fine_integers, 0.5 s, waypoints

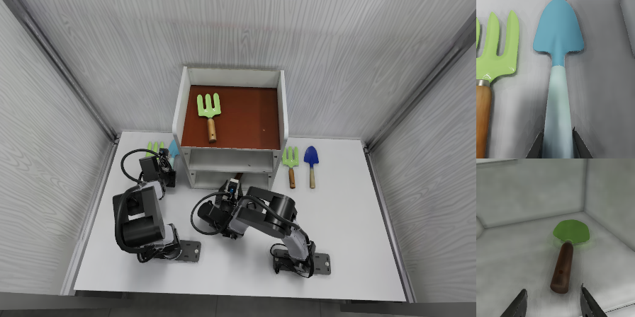R 258 36 46, 98 -14 -17, -15 -98 -9, 49. L 294 307 21, 64 2 -76, 3 -100 0, 25. Camera -155 0 976, 50 3 -87, 9 -100 2
25778,3628,4607,23679,-2756,20020,4855,29409,30698,2135,-29401,-379,-10744,2459

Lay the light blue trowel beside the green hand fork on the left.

28339,2743,3202,23370,-1565,19321,4706,28990,30447,1230,-29601,-415,-10371,2144
